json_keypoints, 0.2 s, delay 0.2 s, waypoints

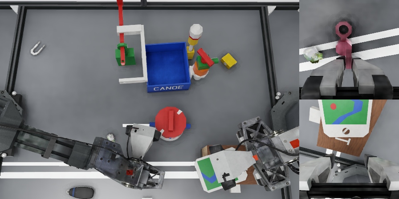R -100 -261 141, 2 -12 -99, 95 31 -2, 51. L -139 30 14, 1 2 -100, -23 -97 -2, 9. Camera -158 -16 821, 29 1 -96, 0 -100 -1
{"right": {"points": [-102.5, -247.0, 260.2, -133.7, -272.4, 141.6, -65.8, -250.2, 140.6]}, "left": {"points": [-139.8, 27.3, 133.9, -141.9, 15.7, 13.6, -135.4, 43.8, 14.2]}}

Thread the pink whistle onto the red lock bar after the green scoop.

{"right": {"points": [-102.7, -246.1, 267.0, -136.2, -269.4, 148.5, -67.4, -246.9, 146.7]}, "left": {"points": [-138.5, 29.1, 153.5, -139.8, 21.7, 33.4, -135.3, 41.1, 33.8]}}
